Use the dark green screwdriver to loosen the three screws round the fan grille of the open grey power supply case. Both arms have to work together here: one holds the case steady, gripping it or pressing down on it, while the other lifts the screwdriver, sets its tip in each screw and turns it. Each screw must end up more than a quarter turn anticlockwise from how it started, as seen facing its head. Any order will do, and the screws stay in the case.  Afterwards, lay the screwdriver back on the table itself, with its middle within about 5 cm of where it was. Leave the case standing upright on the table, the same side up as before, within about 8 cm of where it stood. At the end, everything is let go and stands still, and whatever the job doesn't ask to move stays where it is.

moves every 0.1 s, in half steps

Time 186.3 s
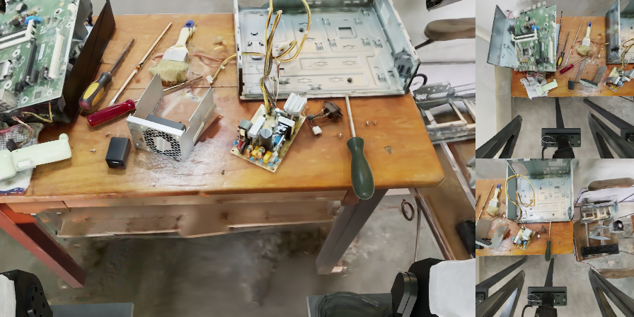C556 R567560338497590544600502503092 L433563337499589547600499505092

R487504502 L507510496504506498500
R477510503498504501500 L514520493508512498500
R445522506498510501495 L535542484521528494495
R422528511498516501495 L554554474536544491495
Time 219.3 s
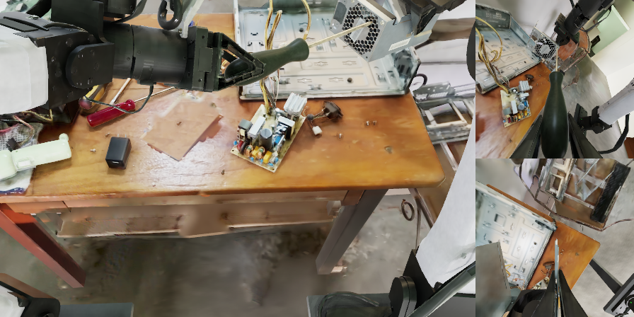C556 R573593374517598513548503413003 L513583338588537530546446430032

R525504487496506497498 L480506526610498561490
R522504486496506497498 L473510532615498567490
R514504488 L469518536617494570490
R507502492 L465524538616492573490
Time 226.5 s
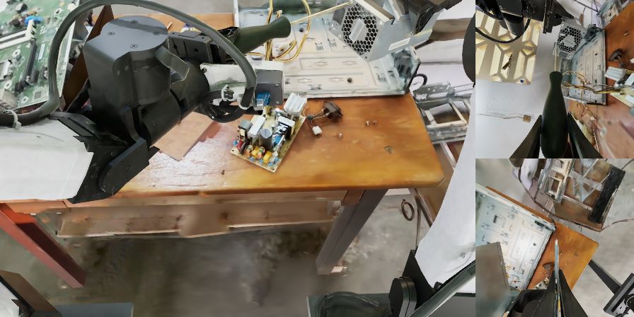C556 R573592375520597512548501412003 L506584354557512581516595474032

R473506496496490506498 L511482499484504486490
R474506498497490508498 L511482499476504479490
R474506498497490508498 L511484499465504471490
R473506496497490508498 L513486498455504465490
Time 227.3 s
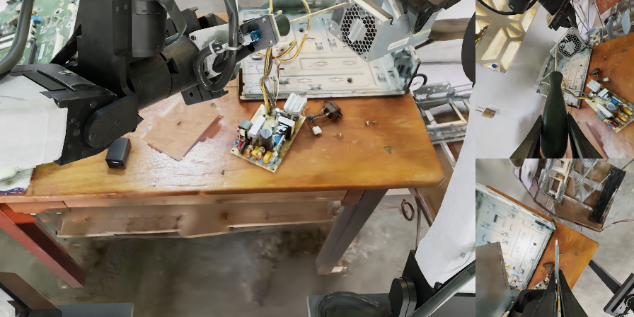C556 R572592375520597512548501413003 L506584353561531573538570439032

R476506497497492508498 L514488497445504454490
R478506496497492508498 L514488497443504455490
R479506495497492508498 L515488499443504455490
R484506495496494506498 L518488500443504455490
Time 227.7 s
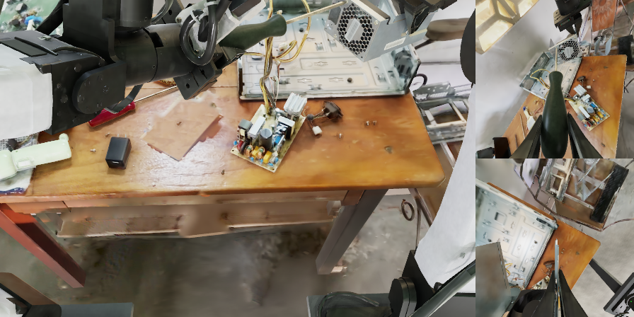C556 R571593375519597513549502413003 L505584352566539564550542424032

R487504496497494504498 L521490501443506455490
R487504496497494504498 L521490501443504455490
R487504496497494504498 L519490502441504456490
R488504495497494504498 L519490502442504458490
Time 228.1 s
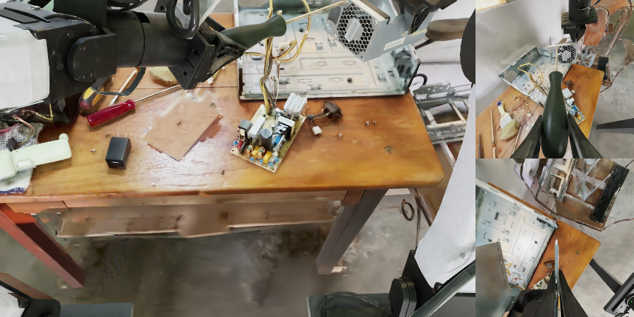C556 R571593375519597513549502413003 L506584352573543553556508417032

R487504496497494504498 L519490502442504458490
R488504495497494504498 L517492503442504458490
R488504495497494504498 L516492501442504458490
R487504493497494504498 L516490501442504458490
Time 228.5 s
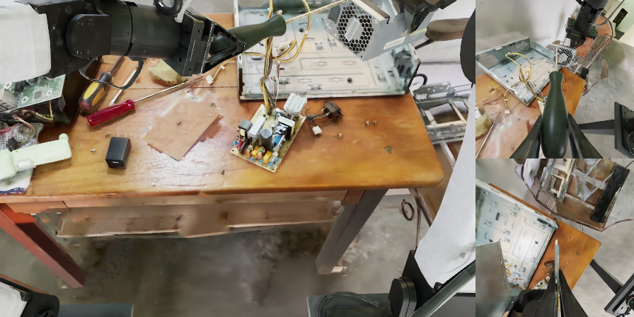C556 R571592375519597513549502413003 L506584351580542542555474421032

R487504493496494505498 L516490501441504459490
R487506493496494505498 L514490502441504459490
R487504493496494505498 L514490502447504462490
R487504493496494505498 L513490503451504466490
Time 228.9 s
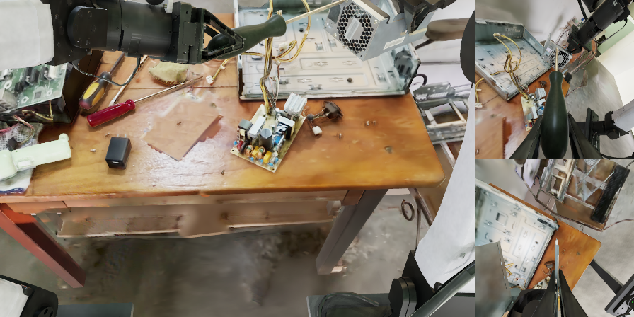C556 R571592375519597513549502413003 L507583351587537532548443433032

R487504493496494505498 L511490503464504474490
R487504493496494505498 L512490505472504481490
R487504493496494505498 L510492506484504486490
R487504493496494505498 L510492506493504490490
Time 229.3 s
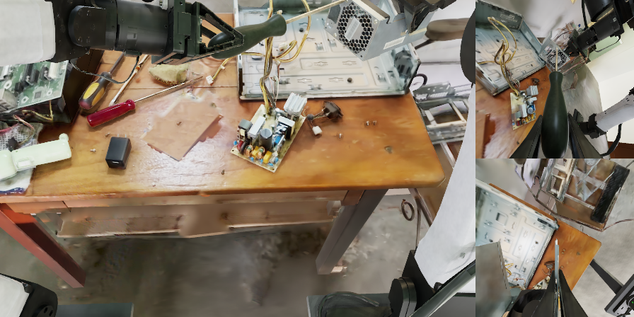C556 R571592375519597513549502413003 L507582351590533527543430443032

R487504493496494505498 L510492506499504494490
R487506493496494505498 L510494506500504496490
R487504493496494505498 L510494506503504496490
R487504493496494505498 L510494506503506496490
